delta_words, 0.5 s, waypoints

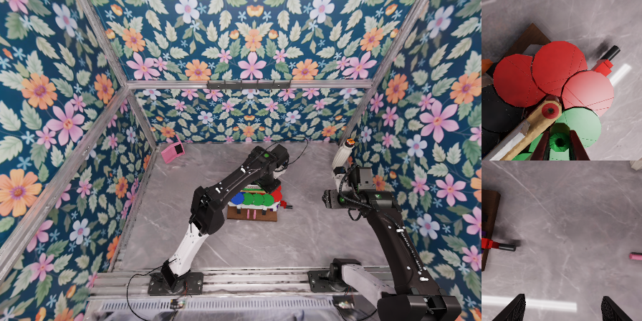R 362 688 376, -4 86 51, 100 1 5, 65. L 117 727 444, 17 98 13, 65 -1 -76, 18. Camera 883, 0 77 64, 100 0 0

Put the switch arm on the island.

R right 0 tipaway 0 close 1 L right 1 down 10 away 10 tipaway 1 tipright 1 close 13
